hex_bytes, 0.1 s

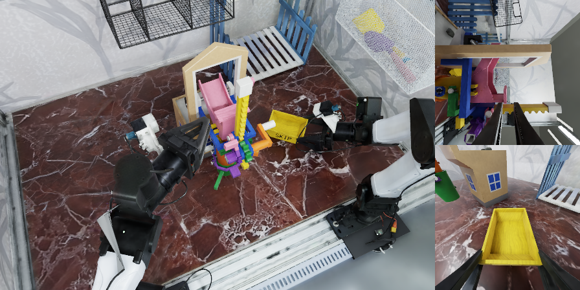R 262 798 533, -88 36 31, 33 0 94, 78. L -26 510 346, 57 -2 82, 0 -100 -2, 19. Camera 857, 0 86 51, 100 0 0

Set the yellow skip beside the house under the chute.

7FB7FD7FE800800800998800800800800800800C9C
